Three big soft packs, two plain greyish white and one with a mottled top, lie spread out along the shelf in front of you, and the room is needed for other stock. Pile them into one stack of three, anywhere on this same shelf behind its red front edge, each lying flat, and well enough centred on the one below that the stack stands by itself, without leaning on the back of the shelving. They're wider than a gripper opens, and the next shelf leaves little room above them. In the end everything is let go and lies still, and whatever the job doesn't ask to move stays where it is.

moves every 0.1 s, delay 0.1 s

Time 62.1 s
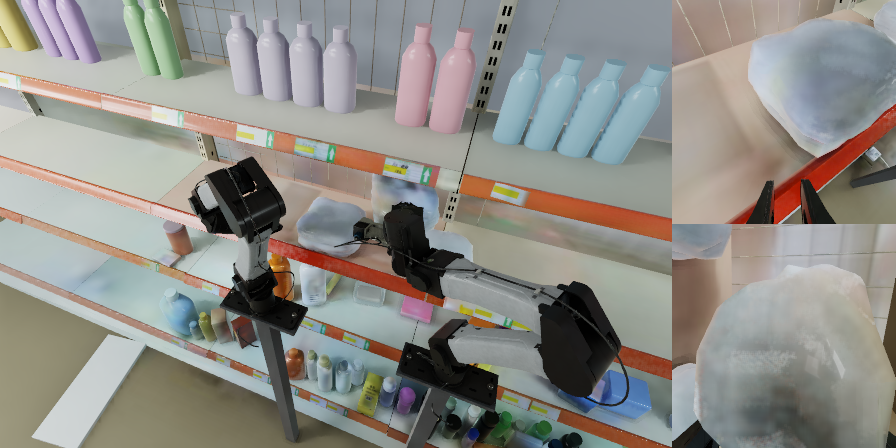C544 R540655416514525596502403525078 L462683435571553547556498417017

L523517470497505505500
L528517474497505503500
L535517476496505501500
L532516478494503500500
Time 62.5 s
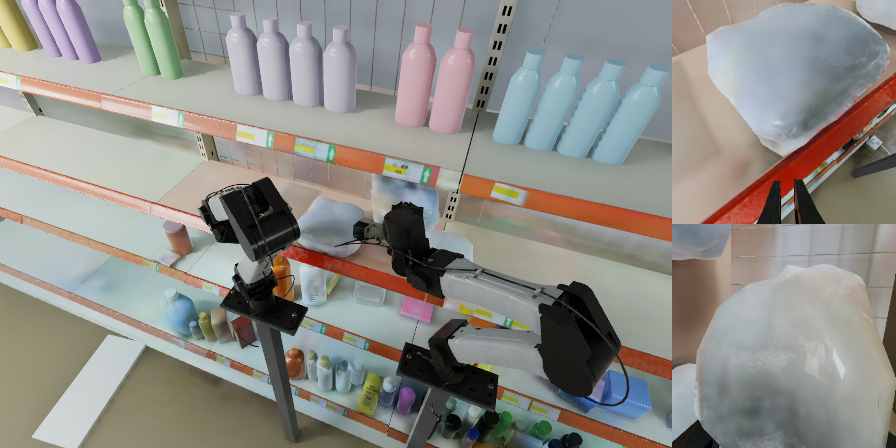C544 R540655416514524596502403524078 L469686428570556544551504414011

L532516479492501498495
L535519479490500497495
L528518481489498497500
L519517492485493496496
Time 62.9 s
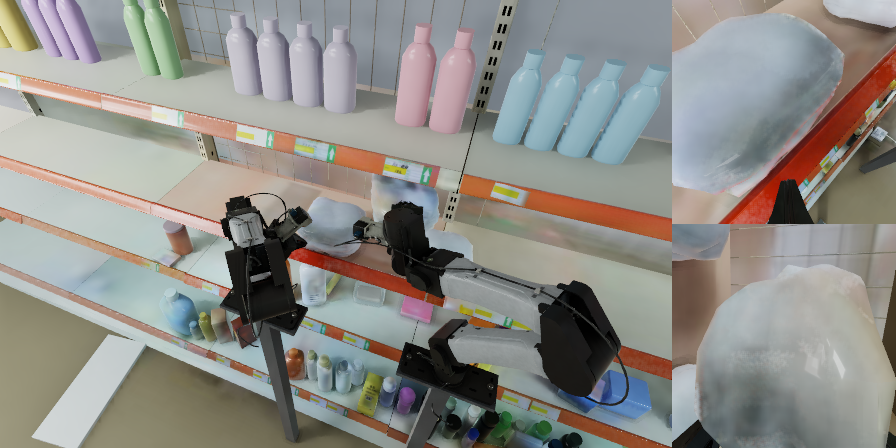C544 R540655416514524596502403524078 L481688422573555540541512410001

L514517503486492497500
L512518509486492498500
L509519513486491499500
L507521516486491500500
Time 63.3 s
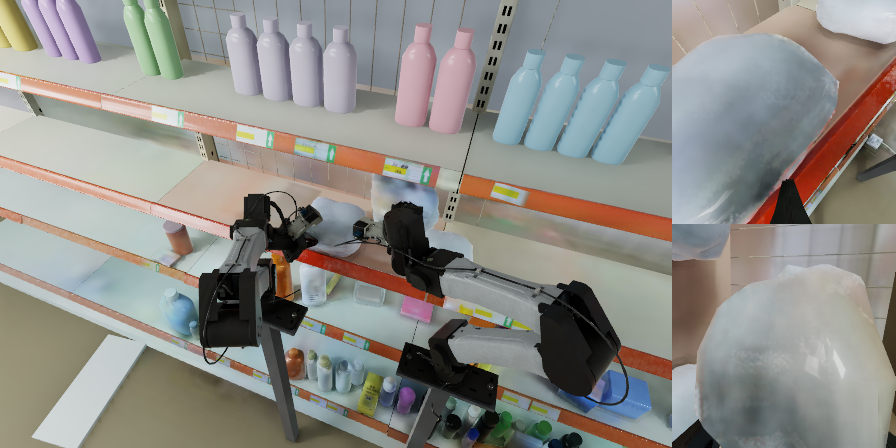C544 R540655416514524596502403524078 L488687425575553539541510409000

L506522516487492501500
L505522516488493502500
L505521516490493503500
L501517510492494504500
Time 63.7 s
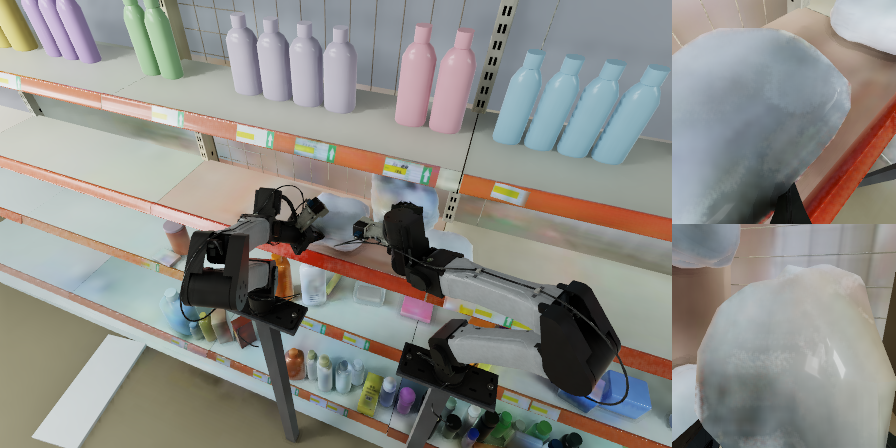C544 R540655416514524596502403524078 L492690432576553537542503409000

L498512505495494504500
R488501507499499501490 L484501501498494503500
R475502513499497501490 L472494496500495502500
R465504518499497501490 L464487495503496502500
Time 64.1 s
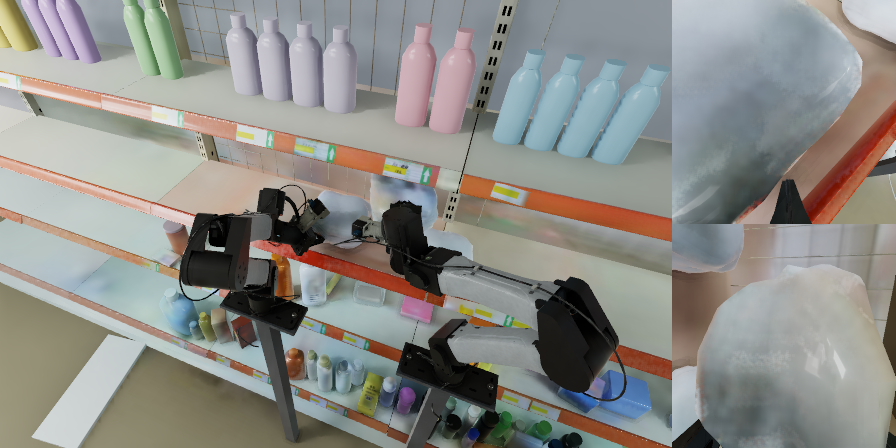C544 R538655417513525596501403525077 L489694432572560535548493412000

R463505517499497501490 L467478498509501501500
R465505517499498501490 L467476505512503500500
R468504517500498501490 L467478511514505500500
R480502511 L479484510514506501500
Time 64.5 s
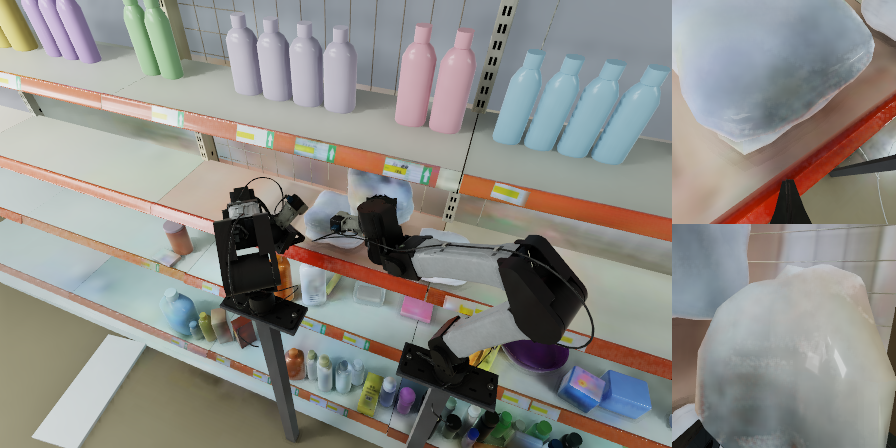C544 R525656424508526596499403526077 L476689431570560539556488418000

R483503509 L480485515514506502500
R482504509499500501490 L476485518511504501500
R480504510 L475486520509502500500
R480506509 L474487521509501500500
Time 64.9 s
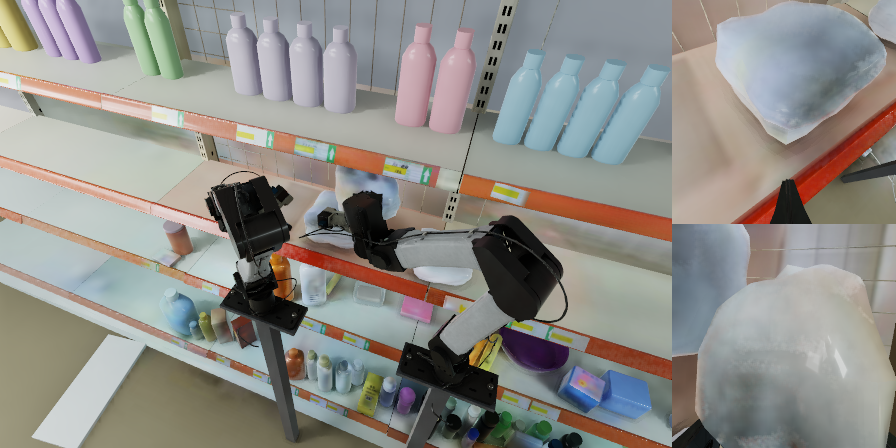C544 R518657429507526596498404526077 L468684436571556543555493417000

R480507510500500502490 L473485521508500499500
R483507508499500502490 L474486520507500499500
R485507507 L476487519507500499500
R486506506 L479489516506500499500
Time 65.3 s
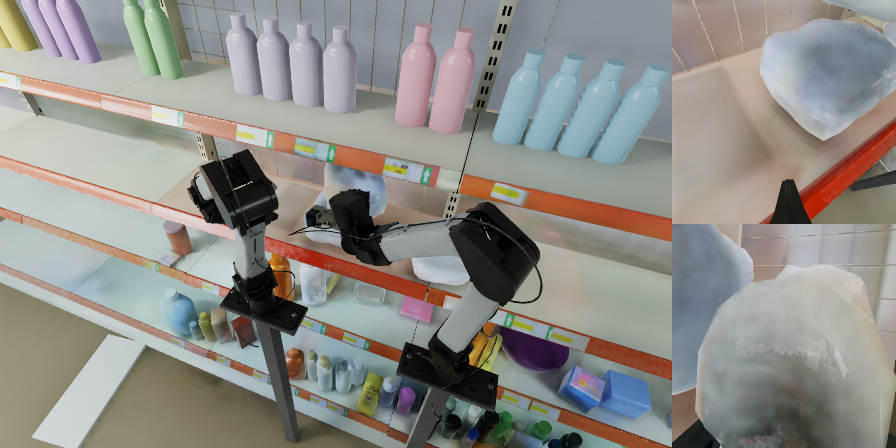C544 R511659433505527596498404527077 L458680444572551547557495418000

R487507505500500501490 L481490515505499499500
R491506503 L484491512504499499500
R494505502 L489493508503500499500
R494504502499500501490 L494497504
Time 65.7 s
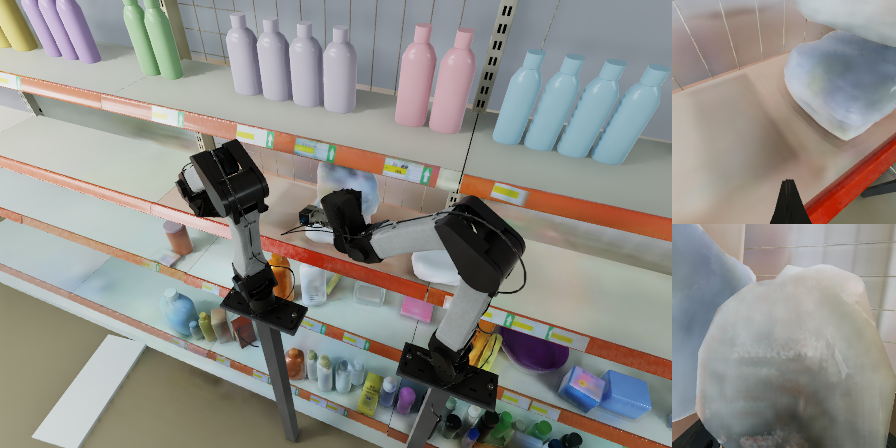C544 R506661435504527596499404527077 L452677449572548550559498419000

R493504503 L499499501
R492505503
R492507502
R492507501
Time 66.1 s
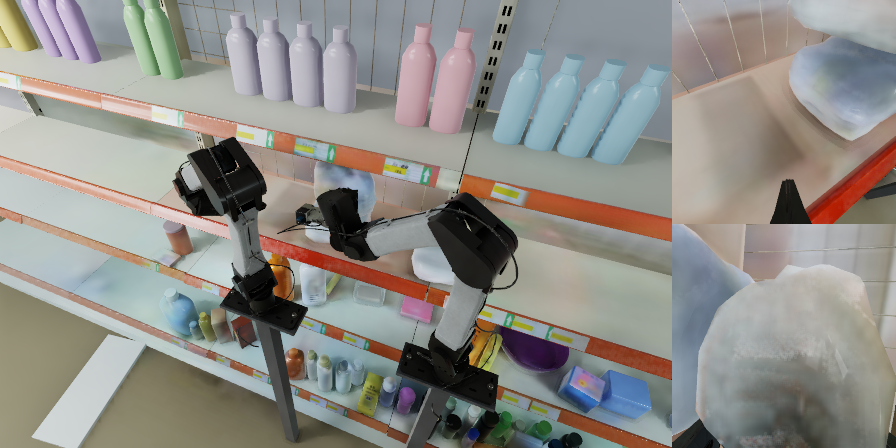C544 R504661437504528596498404528077 L451676450572547551558499419000

R492505502
R493504502
R496503500
R499503499
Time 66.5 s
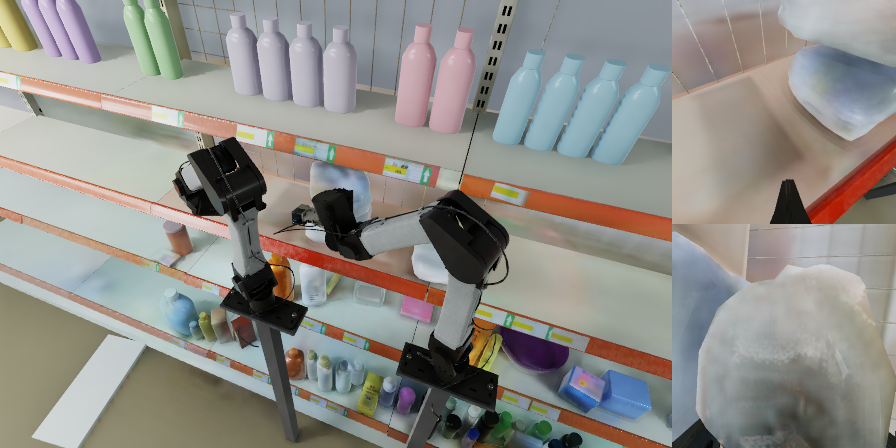C544 R502663438503528596498404528077 L451676450572547551558499419000

R500502498
R501502498
R501502498
R501502498
R501502498
R501502498
R501502499
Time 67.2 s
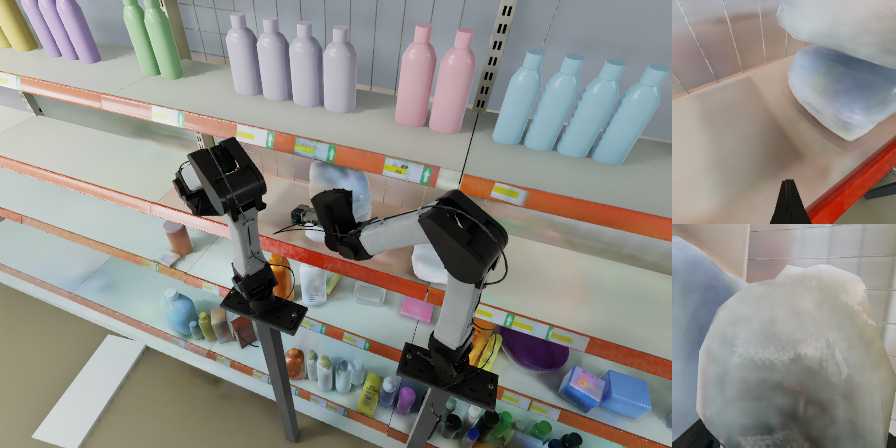C544 R501663438503528596499404528077 L451676449572547551558499419000

R501502499
R501502499
R501502499
R501502499
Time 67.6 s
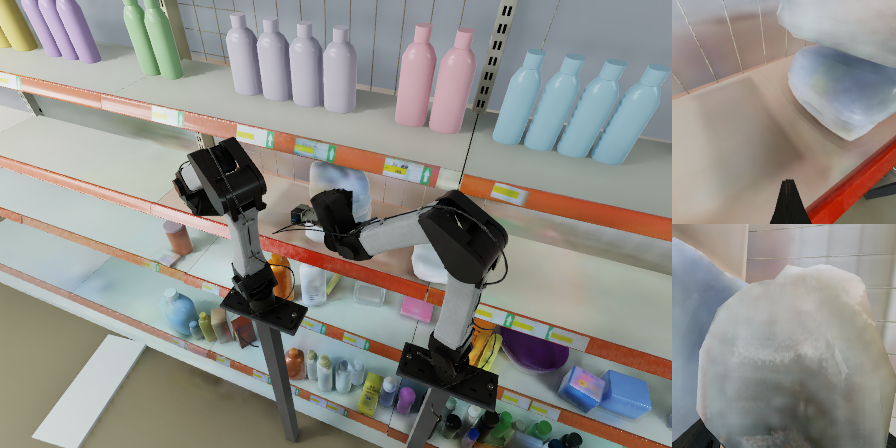C544 R501663437503528596500404528077 L451676449572547551558499419000

R504505500
R508507501
R509512501
R509519499498499497490
R510526499496499496490
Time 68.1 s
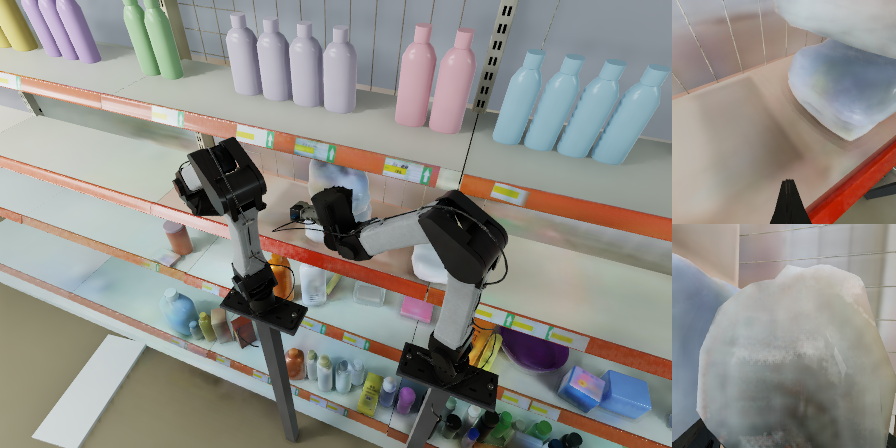C544 R501661438503525597503403525077 L451676449572547551558499419000

R509531498495499495490
R507527498496499495490
R507524497496499495490
R507523497496499496490
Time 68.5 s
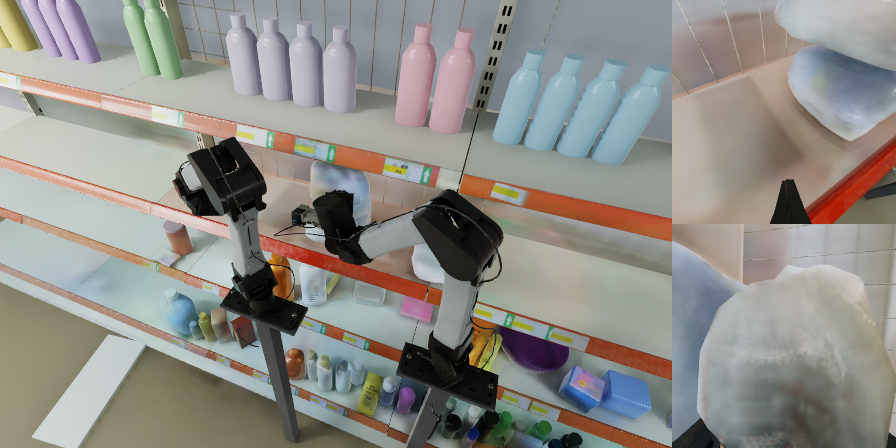C544 R501664438503525597503403525077 L451676449572547551558499419000

R507524497496499496490
R507523497496499496490
R507520497496499496490
R507517497497499496517
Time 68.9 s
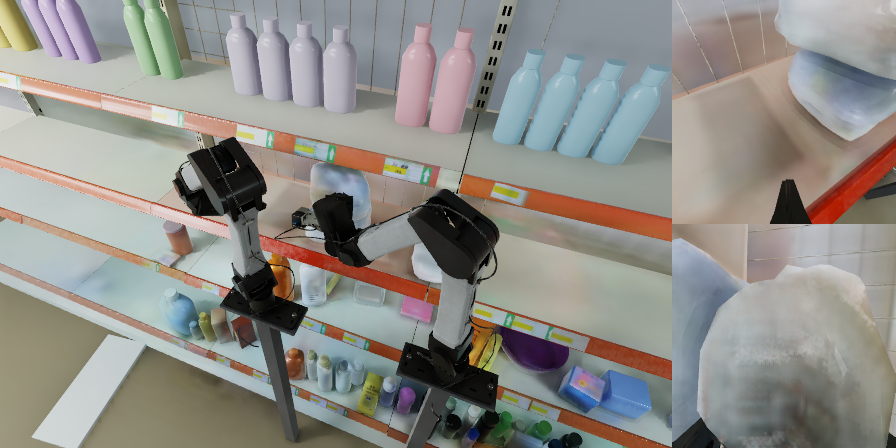C544 R501667438503525597503403525077 L451676449572547551558499419000

R507515497497499496517
R508516496496499496514
R508520495495498494500
R508520495495498494500
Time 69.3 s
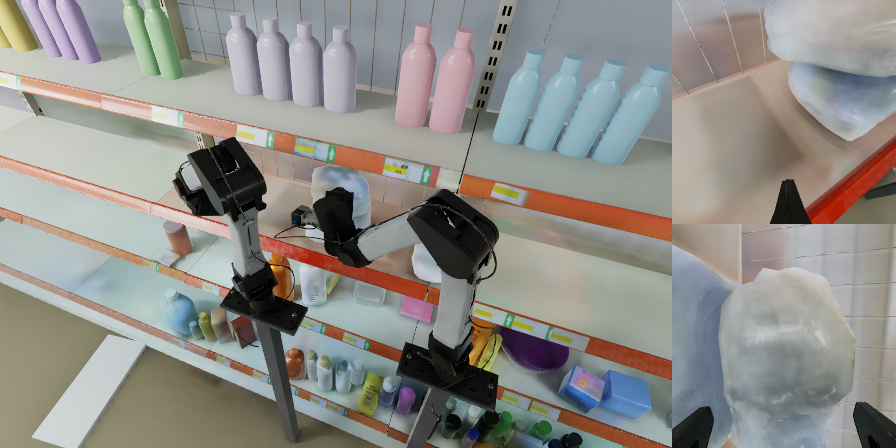C544 R501665439503524597505403523092 L451676449572547551558499419000

R508520495494498494500
R508518495494498494500
R508514495494498494500
R508513495495498494500
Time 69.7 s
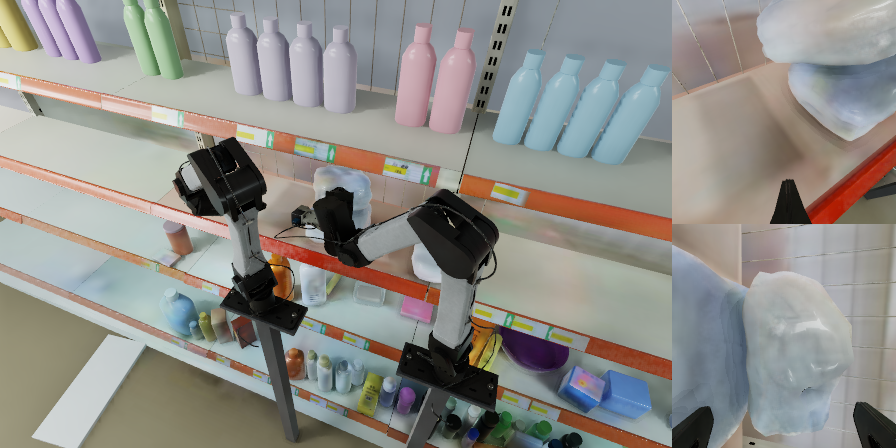C544 R501666439503524597504403524092 L451676449572547551558499419000

R507511496496498495500
R507510496496498496500
R507510496496498496500
R507510496496498496500
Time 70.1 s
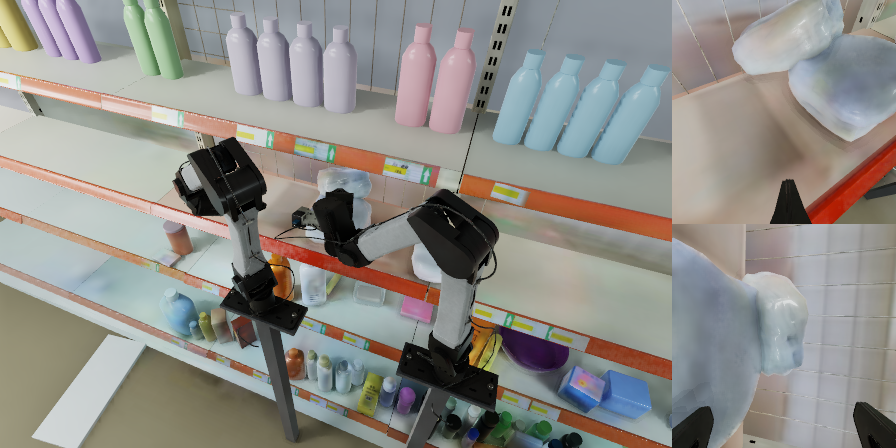C544 R501666439504525597503403525092 L451676449572547551558499419000

R507510496496498496500
R507510496496498496500
R505510497496498496500
R504512496497498496500
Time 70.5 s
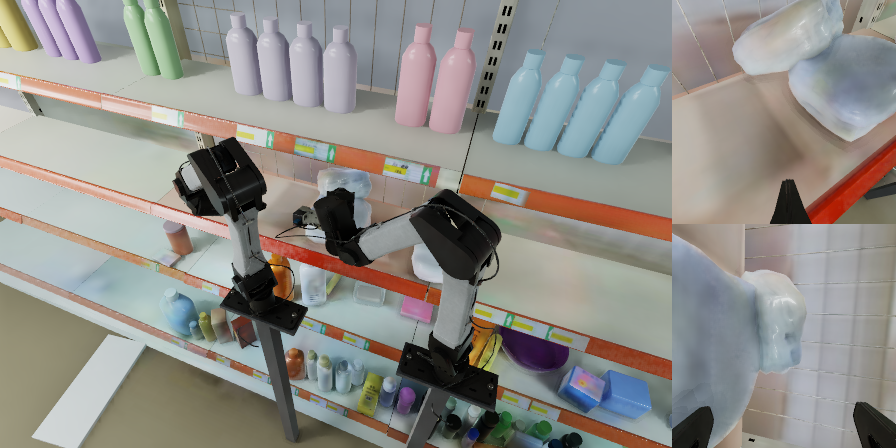C544 R502666438504525597503403525092 L451676449572547551558499419000

R502511497497498497500
R501509497498498497500
R501508498498498498500
R501508498498498498500
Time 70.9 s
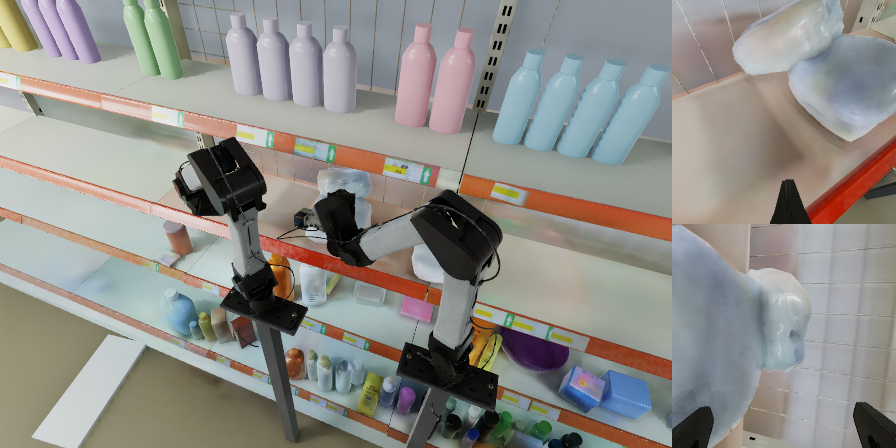C544 R503667438504526596502404526092 L451676449572547551558499419000

R501508498498499498500
R501507498498499498500
R501507498
R501507498
R501507498
R501507498
R501507498
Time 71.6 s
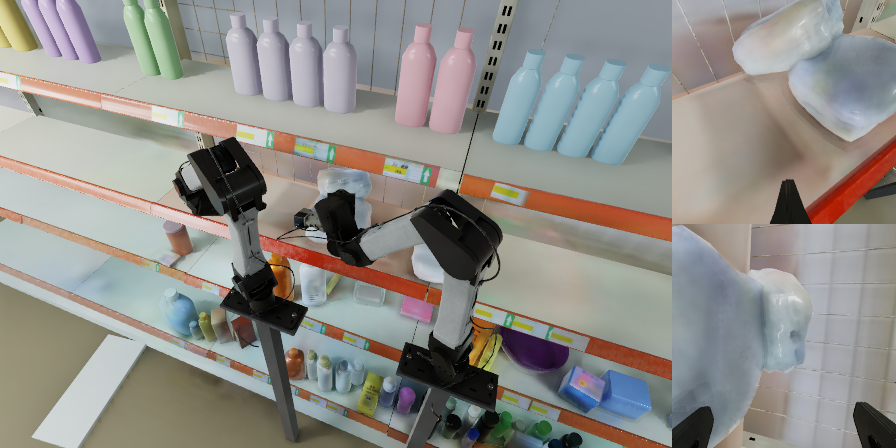C544 R503667438504527596501404527092 L451676449572547551558499419000

R501506498
R501504499
R500503499
R500503499
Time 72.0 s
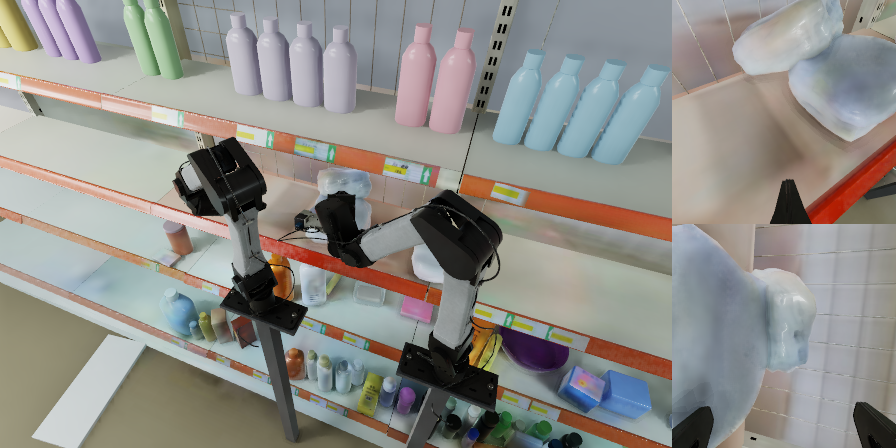C544 R503668438503528596501404528092 L451676449572547551558499419000

R501503499
R501502499
R500503499
R500502500
R500502500
hold
hold
R500502500
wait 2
R504497486499502506489 L506497513502499498500
R507491472499504512489 L512495526503498496500
R506486473500504515494 L514493524501498494500
R506482478502506521489 L517490525498496489500
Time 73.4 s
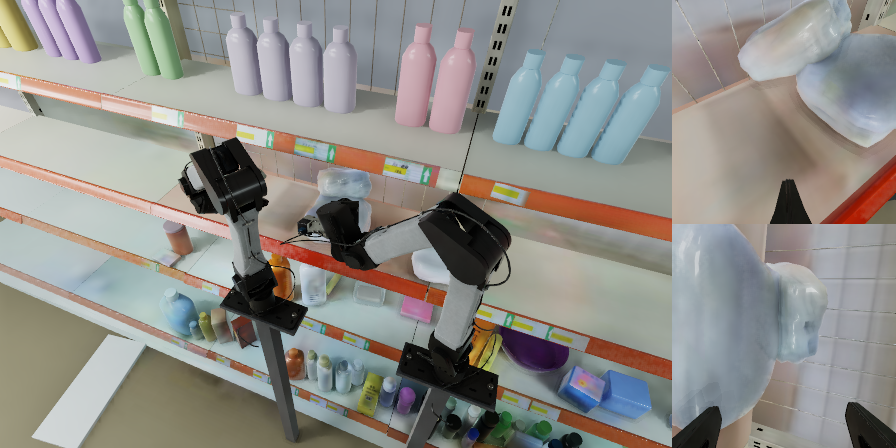C544 R505669433503531595502405531081 L452676454572546553557505418000

R512489482501508524489 L518490530499496489500
R510495486501507519495 L516491523496496489500
R513498496501507522490 L518493520493496488500
R517503504501507523490 L519494524496495489500
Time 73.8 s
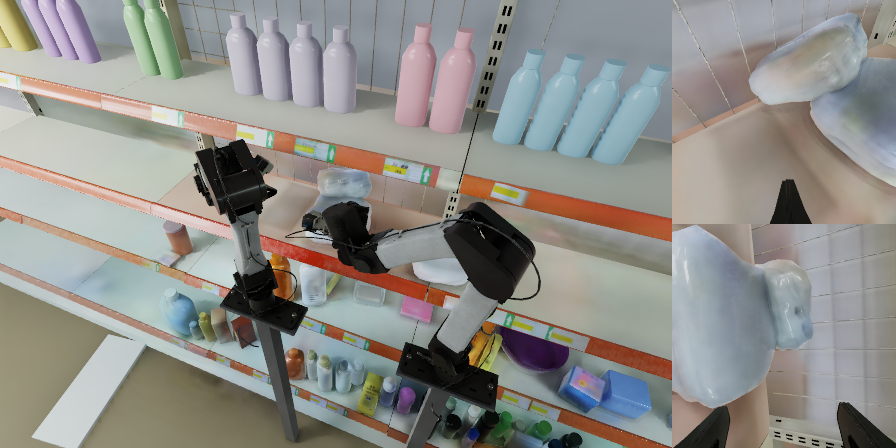C544 R508665428502531595521407530068 L457674464573539556558506419000

R522506509501507526486 L524496525496496490500
R523506512501507528490 L526499521491496489500
R521507512500506529486 L524502520490495491500
R519507512500505529491 L522507522491494493500
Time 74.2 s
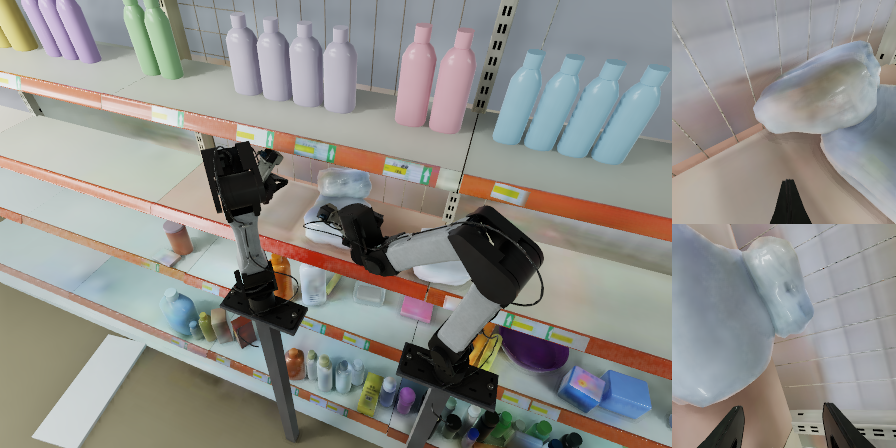C544 R517668431504531595544414526049 L466671472576531557558508419000

R518507512500504529487 L520512522490494494500
R518507512500504529490 L519514522490493495500
R517507512499504530486 L519512523491493496500
R517507512499504530491 L519511524493493497500
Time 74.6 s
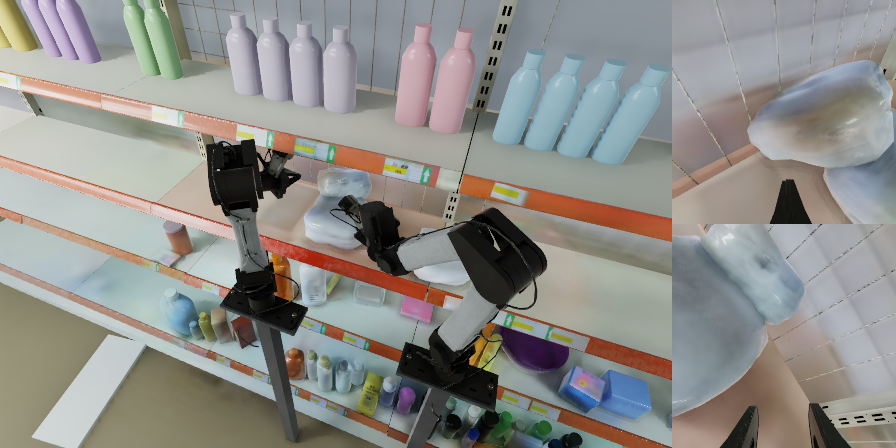C544 R526671435503532595566428522031 L475672478577528557558504419000

R512511511499504530489 L510510519493493498500
R509516510499504529492 L501508514494493499500
R502527509497503529491 L495504511497494500500
R499538508495504528494 L496502510499495501500
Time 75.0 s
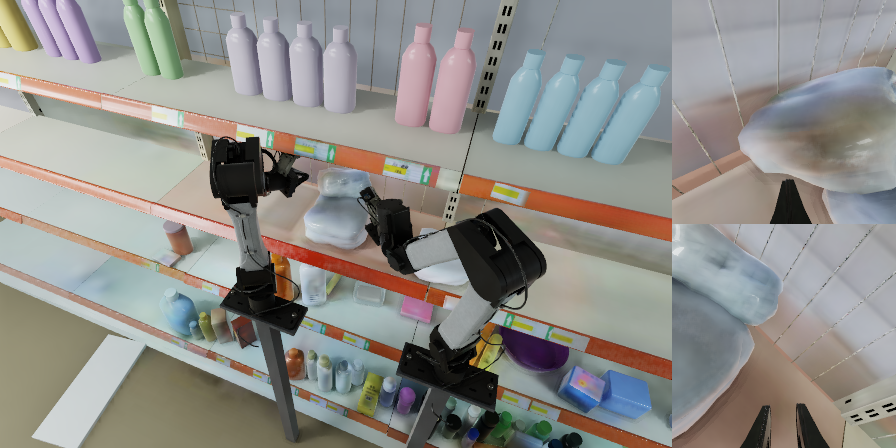C544 R532672439501530595585449516017 L479674481577530557560498420000

R495543506494504528494 L496501510499496501500
R495544505493505528500 L496501509500496501500
R496543505493506527500 L497501509500496501500
R496542506493507528500 L497501509500496501500
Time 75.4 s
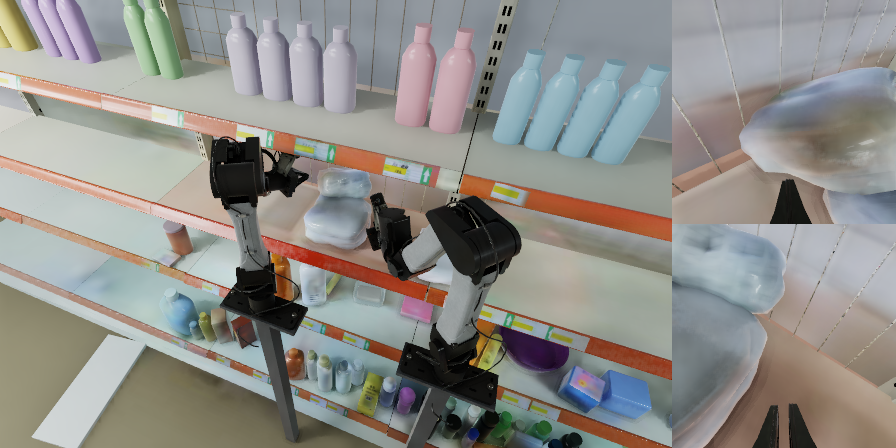C544 R532683442497533594595473513008 L479674481577530557560498420000

R493536506494507524492 L497502509499496501500
R490529507495506520492 L497502508499496501500
R483515510498504513500 L497502508500497501500
R477504514500502509500 L497502508500497501500
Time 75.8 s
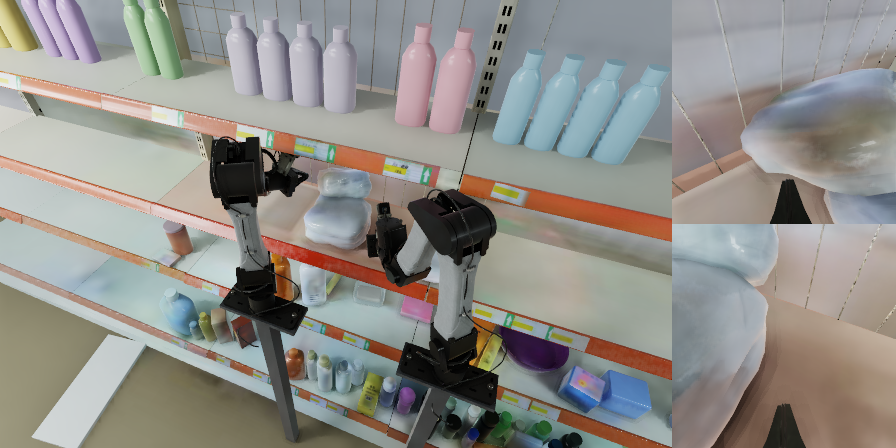C544 R531695442496539592599493507000 L479674481576530557561497421000

R473498516502501506500 L497502508500497501500
R475500515501502504500 L497501508500497501500
R476503514500503502500 L497501508500497501500
R477502513500503502500 L497501508500497501500
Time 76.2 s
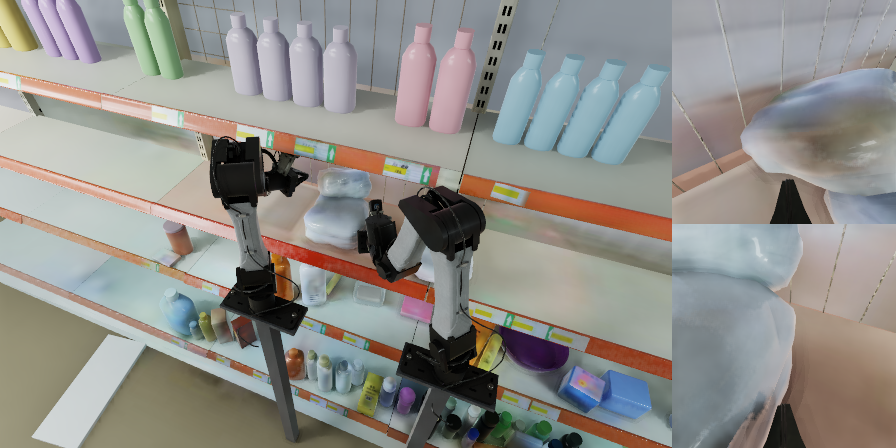C544 R524695446493538592600498508000 L479674482576530557561497421000

R476500513501503502500 L497501508500497501500
R471500513501501503500 L497501508500497501500
R468500513502500503500 L497501507500497501500
R468500513501500503500 L498499506
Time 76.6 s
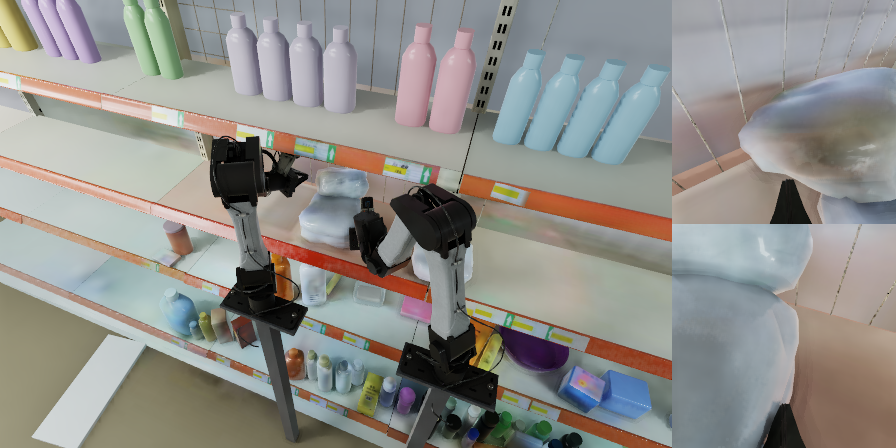C544 R519695449496538592600497505000 L479675482576530558562497421000

R469501512 L499497505
R470502512 L500497504
R469502512501500503500 L500497504
R469503512 L500497504
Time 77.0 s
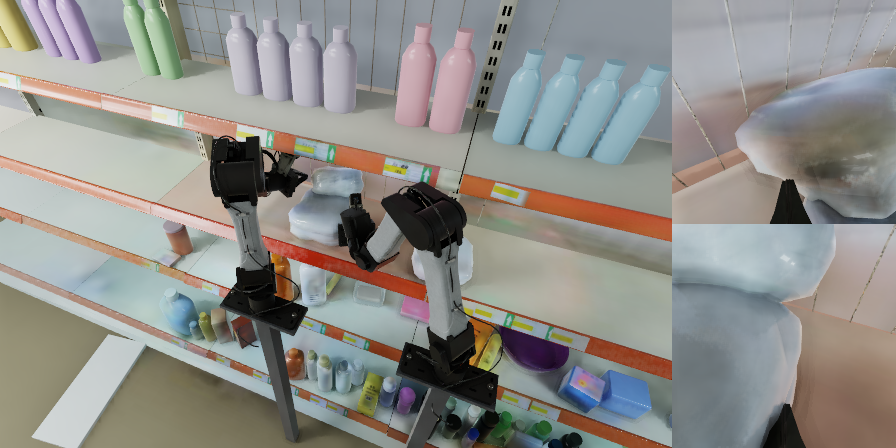C544 R512694452496538592600497506000 L478675482575531559563497422000

R469503512 L500497504
R469503512 L500496504
R469503511 L500496504
R467503510 L500496503
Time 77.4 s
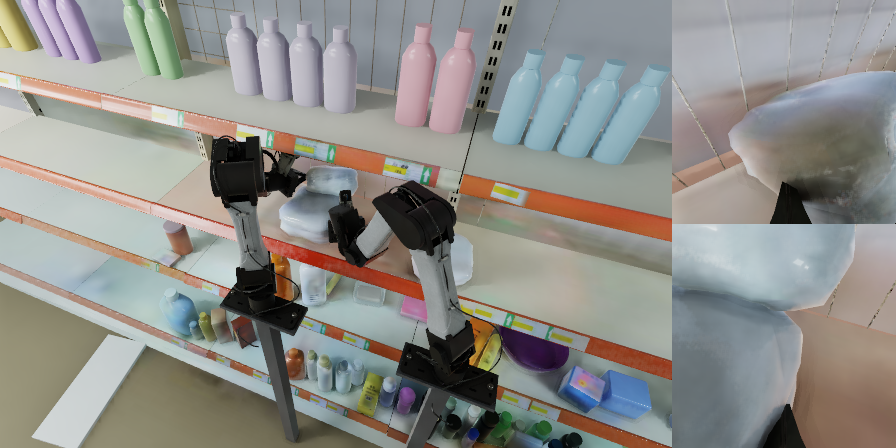C544 R505694456496538593600497505000 L478675483575531559563497422000

R466504510 L500496503
R465504510500499503500 L500496503
R467504509500499503500 L500496503
R470504507501499503500 L500496503
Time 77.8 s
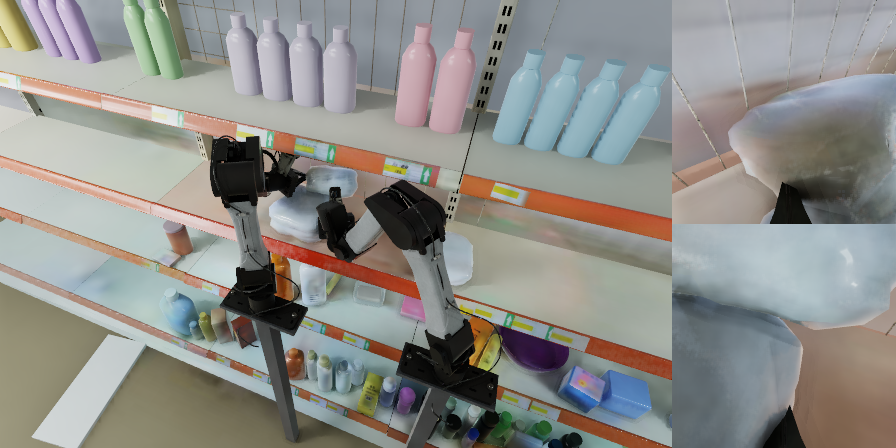C544 R498694459497538593600497505000 L478675483574531559563497422000

R473505506501499503500 L500496503
R479505504 L500497503
R481505503 L500498502
R481506503
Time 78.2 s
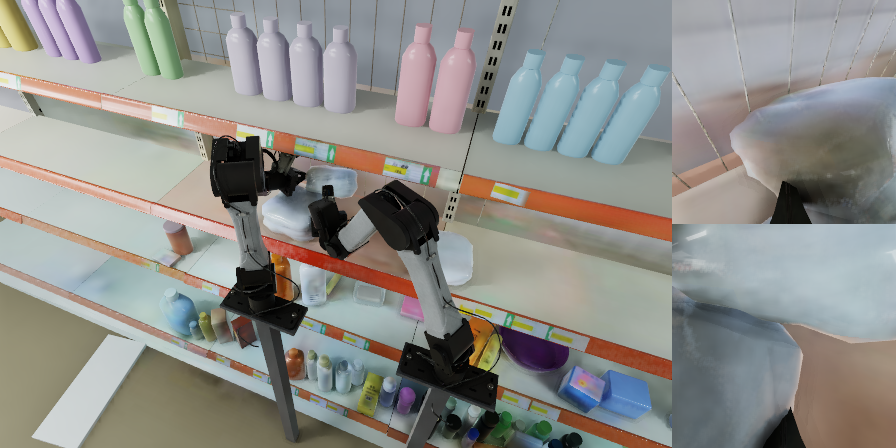C544 R494694461496537593600497505000 L478675483574531559563497422000

R479505504
R478505504
R478506504
R481506503
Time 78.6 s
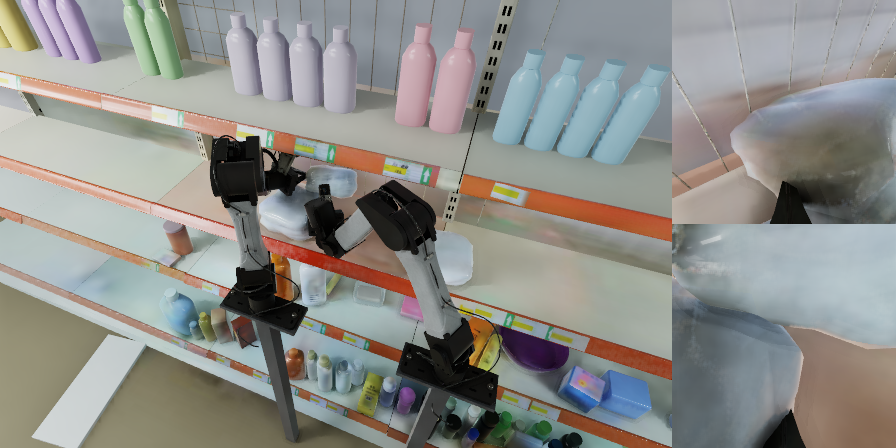C544 R491694462497537593600497505000 L478675483574531559563498422000

R484506502
R486506501
R487506501
R487506501
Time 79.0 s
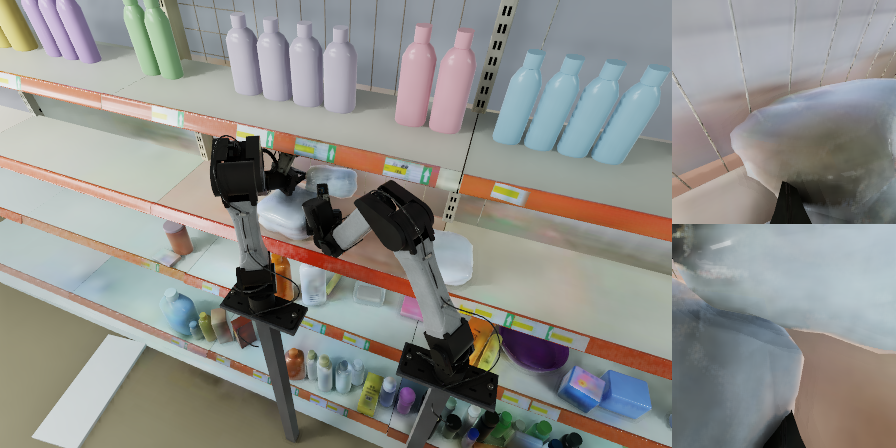C544 R490694462496537593600497505000 L478675484574531560563498422000

R487506501
R487506501
R487506501
R489506499
R493505498
R495503498
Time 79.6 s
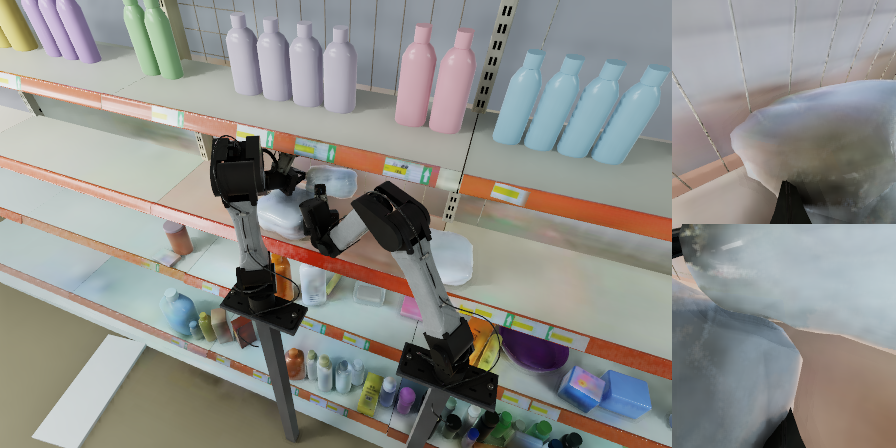C544 R488694463496536593600499505000 L478675484574530560563498422000

R497503499
R497502499
R497503499
R497502499
R497503499
R497502499
R497502499
R497502499
R497502499
R497502499
R495502499499502504500 L501499500501503499500
R494502498499504508500 L501499499502507498500
R494502499499506511500 L501499498503510496500
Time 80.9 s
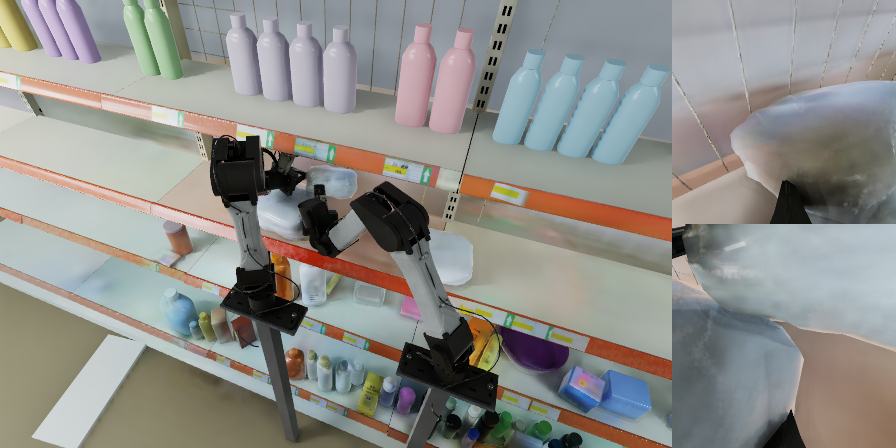C544 R487695463496537593600501504000 L478675484575530559562497422000

R495501499499508513500 L502499496504513495500
R496501500499509514500 L500499496504510497500
R497500500500509514500 L500497496504506498500
R495499501500508512500 L499496496503504499500
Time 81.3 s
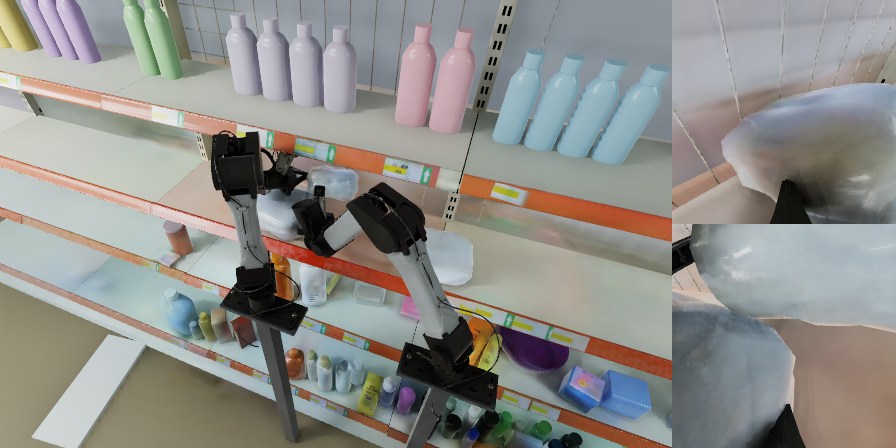C544 R484696462497538593599513498000 L479675484581526552555496417000

R494498503500507509500 L498498497502502500500
R492497505501505507500 L498499498
R492498505501504505500 L497499498
R493499505501503503500 L497500498
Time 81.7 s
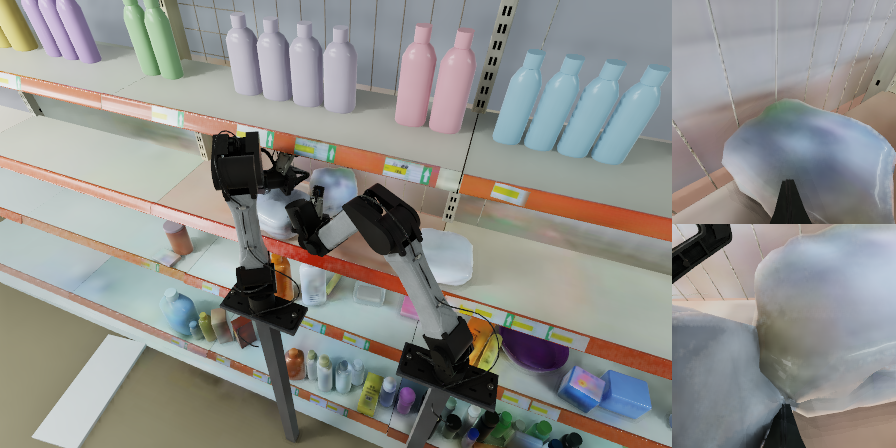C544 R481696463498538593597522493000 L480674484582525551553497416000

R494498505501503502500 L497500498
R493498505501503501500 L497499498
R493498505501503501500 L497499498
R493498506501502499500 L482497497500498501500
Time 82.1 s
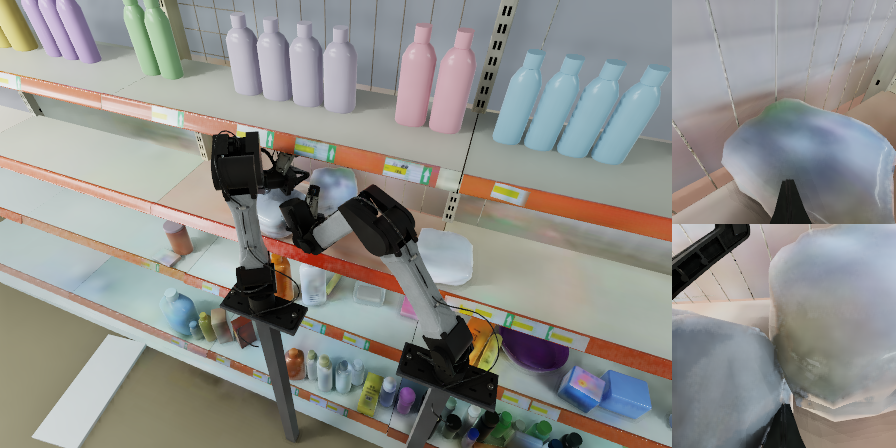C544 R477696464498538593597524492000 L480674484582525551553497415000

R493498506501501496500 L467496497500495502500
R492498507501500494500 L456491498502493504500
R491498507501500492500 L455484498505493505500
R496498505501500493500 L471482498508496505500
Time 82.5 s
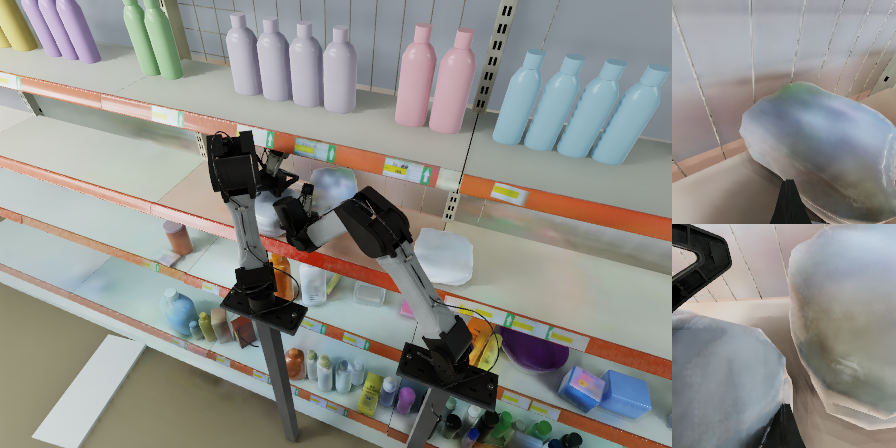C544 R472696466498538593597523493000 L469677483578530555560490420000

R496498505501500492500 L471483499508497505514
R494499506501499490500 L466487498504496504507
R494498507501499490500 L464487499505495504500
R494499506501499490500 L462487501506495505507
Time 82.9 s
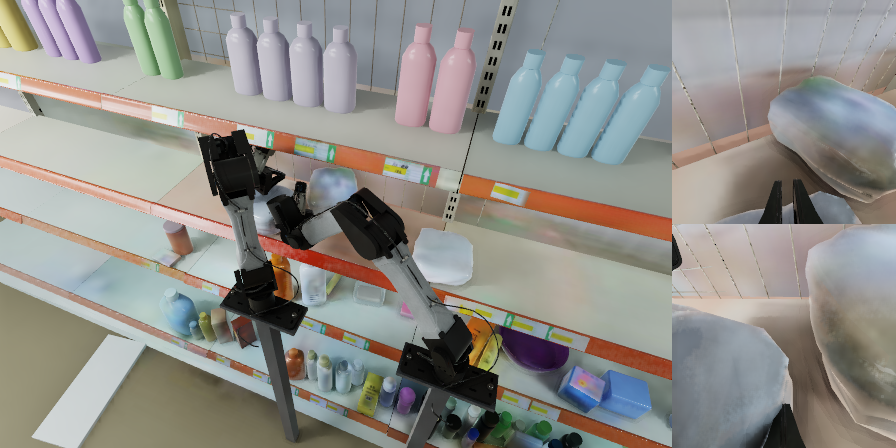C544 R469696468498538593598518495000 L459674484573532560565492425007

R493499506501499489500 L462491501504496504511
R492499506501498489500 L457492503504495504506
R496499505501499491500 L469496502504497503500
R503497500501499489514 L470498500503497503512
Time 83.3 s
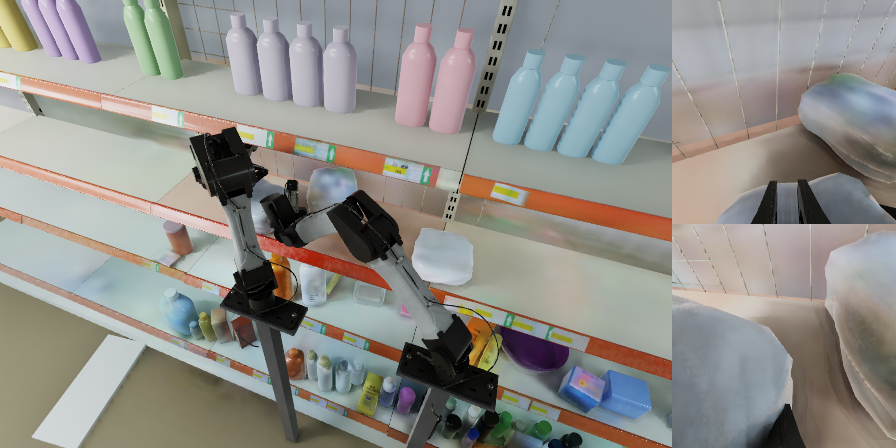C544 R465696469498538592599512497000 L446672485567534566571495430015

R507495495502500487506 L466498500501496502512
R509494492502500484500 L457497502502495503506
R510494493501500486500 L467498502502496503500
R519492491501502484505 L468498502502496503512
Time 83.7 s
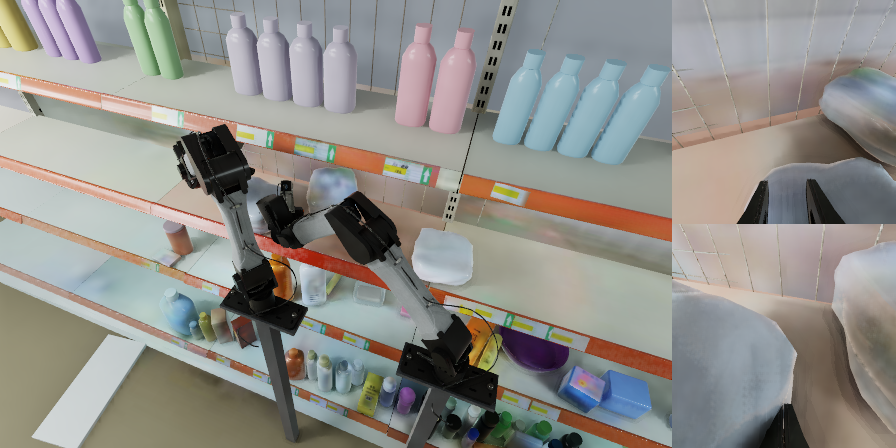C544 R463696468499537593600503500003 L434671486562536570576495435027

R526489489501502483506 L465499501501496502512
R529482487502502481505 L455499502501494502506
R524471492504503486500 L465500500501495502500
R522462493505503487505 L468502502501497502510
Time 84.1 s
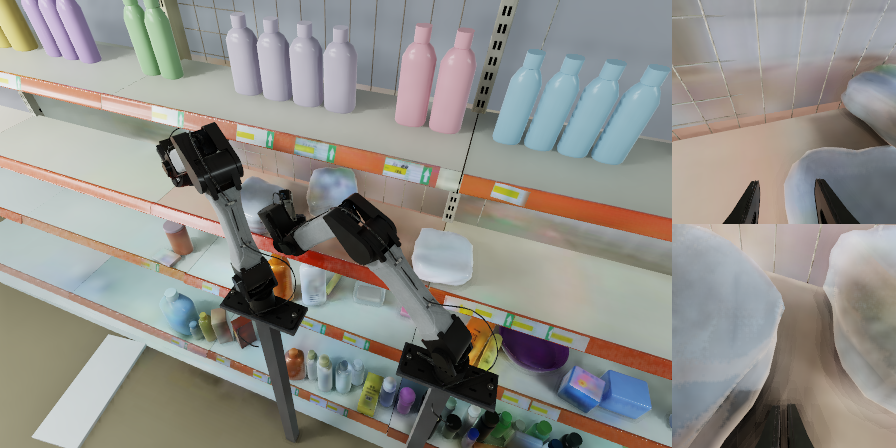C544 R467701463503541591599487502006 L422671488557537573580496440038

R523462490505502485505 L466504505500497502510
R525466488504502483500 L460506507500497503505
R525469489503501480508 L460513508500498503507
R524471491503500478508 L462518512500500503507
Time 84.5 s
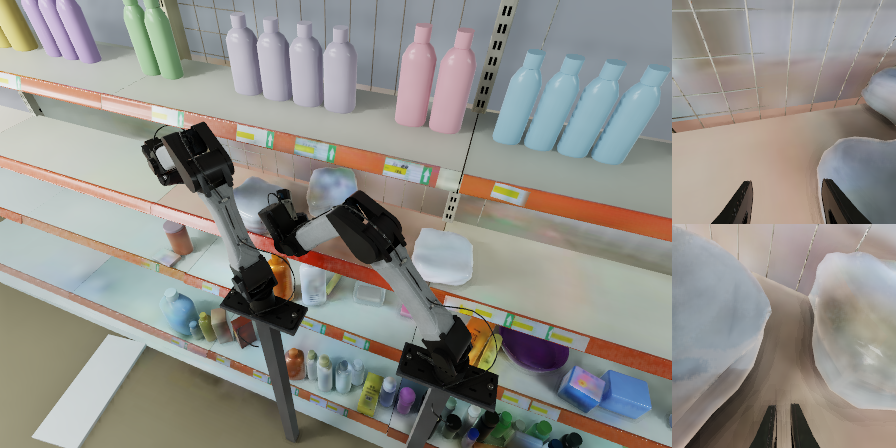C544 R470697460507539592596474504013 L411672491554538575582495443049

R522473494503501482500 L473517509500501503500
R522474495502500480510 L485523507500503503505
R523474495502499478510 L494527507500505503505
R523473495501498475514 L501534509500506503505
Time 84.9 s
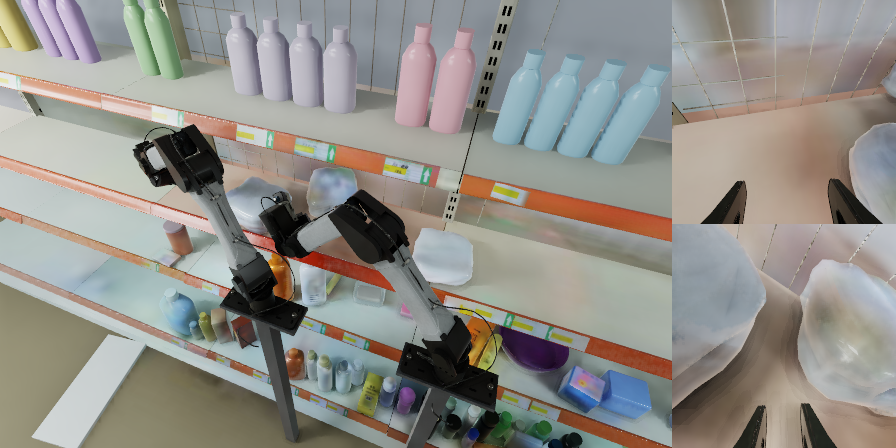C544 R473696457511538592590457507026 L404678496555540574581496442057

R523473495501498474510 L508540508500506502500
R523473495501497474514 L513541509500507502505
R523474494501498475510 L514537508500507501500
R520475496501499480500 L510529505500505501500
